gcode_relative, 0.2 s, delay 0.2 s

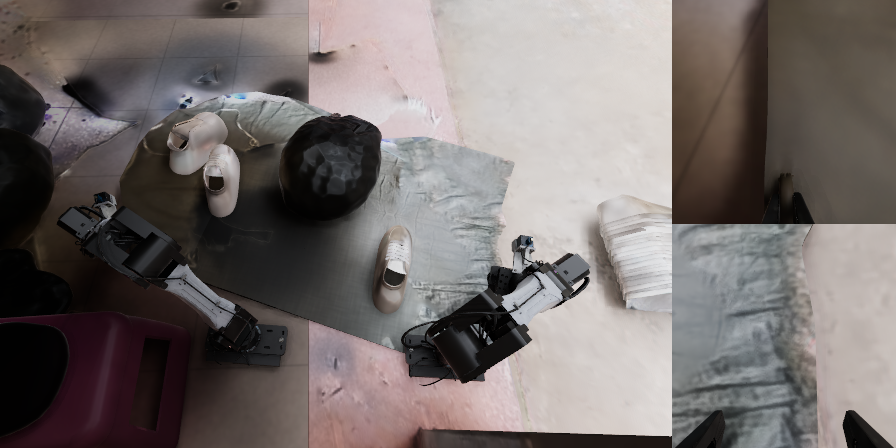R 177 -398 116, 47 -5 -88, -11 -99 -1, 75. L 268 634 71, 60 25 -76, 42 -91 3, 9. Camera -180 33 978, 49 1 -87, 7 -100 2

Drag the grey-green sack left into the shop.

T1 G91 G1 X0.2 Y1.9 Z-6.3 A0.0 B0.0 C0.0 S75.3
T2 G91 G1 X1.1 Y2.2 Z-2.4 A-0.8 B0.1 C-0.3 S0.0
